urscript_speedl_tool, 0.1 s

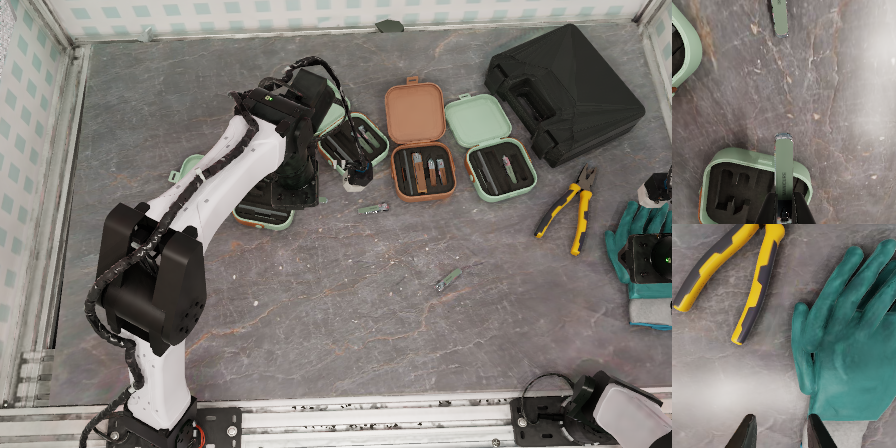R 432 779 256, -2 94 34, 100 0 3, 30. L -68 796 367, 7 100 4, 2 4 -100, 10. Camera 880, -2 93 37, 100 2 0

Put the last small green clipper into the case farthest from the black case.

speedl(in_tool([0.000, 0.000, 0.000, 0.00, 0.00, 0.00]), a=5) # right
rq_move(170) # right
speedl(in_tool([-0.109, -0.074, 0.025, -0.02, -0.06, 0.23]), a=5) # left
rq_move(254) # left
